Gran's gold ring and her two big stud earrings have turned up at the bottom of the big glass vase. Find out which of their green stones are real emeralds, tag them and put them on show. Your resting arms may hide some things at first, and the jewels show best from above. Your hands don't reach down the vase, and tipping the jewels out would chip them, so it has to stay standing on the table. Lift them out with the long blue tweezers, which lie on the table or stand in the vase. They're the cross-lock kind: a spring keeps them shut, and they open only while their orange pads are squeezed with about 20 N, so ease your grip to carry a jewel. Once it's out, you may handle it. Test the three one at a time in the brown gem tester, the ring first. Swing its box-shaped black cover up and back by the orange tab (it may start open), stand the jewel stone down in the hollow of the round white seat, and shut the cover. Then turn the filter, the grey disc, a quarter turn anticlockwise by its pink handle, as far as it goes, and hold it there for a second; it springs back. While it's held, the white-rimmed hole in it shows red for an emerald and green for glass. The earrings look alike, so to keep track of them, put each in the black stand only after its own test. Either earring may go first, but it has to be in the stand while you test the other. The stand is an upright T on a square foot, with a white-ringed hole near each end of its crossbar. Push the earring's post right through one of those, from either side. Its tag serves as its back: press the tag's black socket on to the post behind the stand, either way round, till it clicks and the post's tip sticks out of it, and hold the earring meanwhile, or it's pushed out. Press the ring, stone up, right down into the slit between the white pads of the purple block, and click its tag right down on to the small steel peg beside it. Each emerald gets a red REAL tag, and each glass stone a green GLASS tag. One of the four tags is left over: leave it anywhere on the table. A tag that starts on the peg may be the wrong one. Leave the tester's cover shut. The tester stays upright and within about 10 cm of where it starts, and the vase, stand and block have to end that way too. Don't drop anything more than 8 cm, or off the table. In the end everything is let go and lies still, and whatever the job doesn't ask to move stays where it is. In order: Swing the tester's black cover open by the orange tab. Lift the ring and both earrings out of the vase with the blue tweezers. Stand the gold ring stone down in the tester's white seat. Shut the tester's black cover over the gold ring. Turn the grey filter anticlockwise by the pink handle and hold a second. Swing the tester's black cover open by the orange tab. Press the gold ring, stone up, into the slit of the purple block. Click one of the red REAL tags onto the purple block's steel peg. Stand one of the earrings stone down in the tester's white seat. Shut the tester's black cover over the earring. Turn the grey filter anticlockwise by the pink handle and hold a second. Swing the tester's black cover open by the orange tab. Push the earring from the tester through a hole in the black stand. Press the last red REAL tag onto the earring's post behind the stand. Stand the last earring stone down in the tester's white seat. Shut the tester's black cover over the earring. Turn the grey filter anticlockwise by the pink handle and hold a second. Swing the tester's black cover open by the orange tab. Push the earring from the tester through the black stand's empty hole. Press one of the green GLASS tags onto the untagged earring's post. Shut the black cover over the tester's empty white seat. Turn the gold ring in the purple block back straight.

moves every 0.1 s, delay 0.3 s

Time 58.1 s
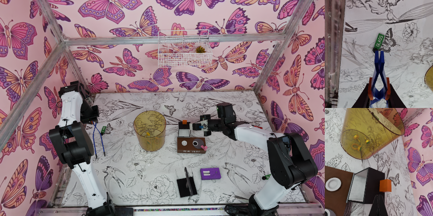C551 R527688375419547534498439579000 L407684381505599516597491523024

L536423516528513499490
L536421516528513499490
L536418516529513499490
L537418515529513499490
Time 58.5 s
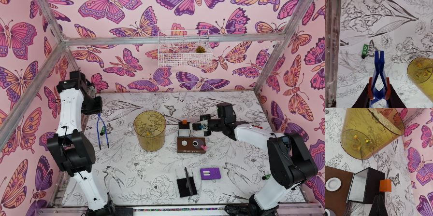C551 R527688375419547534498439579000 L416668384509594533598487512024

L537419512529513499490
L540425507529514498490
L542430503529515498490
L544442496528516498490
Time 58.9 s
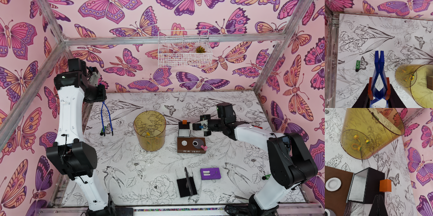C551 R527688375419547534498439579000 L426647389514584553599486497024

L546453491527517497490
L537466493522514498490
L537470493522514497490
L539473492523515497490
